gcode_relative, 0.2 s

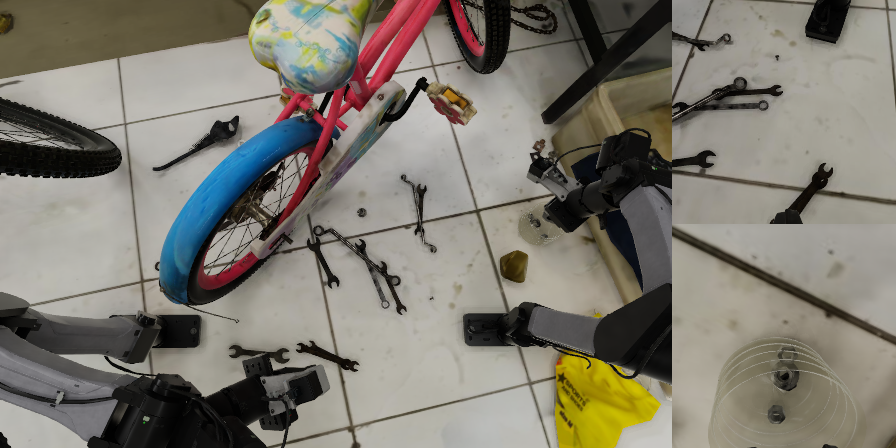R 248 -475 96, 7 -2 -100, 62 -78 6, 29. L -47 38 244, 27 -73 -63, -94 -33 -1, 0. Camera 51 1 874, 21 -1 -98, 0 -100 1

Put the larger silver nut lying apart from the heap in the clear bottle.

T1 G91 G1 X1.8 Y27.1 Z0.3 A2.6 B-2.1 C2.4 S28.5
